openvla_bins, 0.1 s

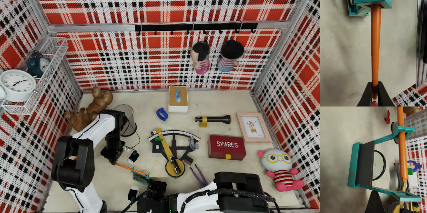R -40 329 824, -33 -27 90, 17 -96 -23, 0. L -208 248 841, -11 85 51, -32 45 -83, 7. Camera 898, -1 -64 -77

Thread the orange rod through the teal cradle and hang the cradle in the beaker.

128 128 128 128 128 128 0 128 127 129 129 129 129 0
